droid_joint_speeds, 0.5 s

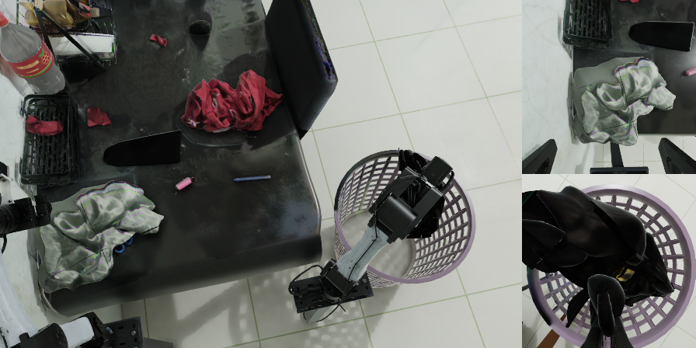R joints -56 116 55 -6 -1 0, 225 -646 -39, 23 -33 -92, -84 -55 -2, 8. L joints 14 78 97 -84 7 12, 276 356 306, 44 -2 -90, 0 -100 2, 95. Camera -150 -118 1269, 38 -6 -92, -21 -98 -3

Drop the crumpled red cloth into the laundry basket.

[-0.01, -0.35, 0.04, -0.33, -0.08, -0.26, 0.26, 0.00, 0.00, 0.00, 0.00, 0.00, 0.00, 0.00]
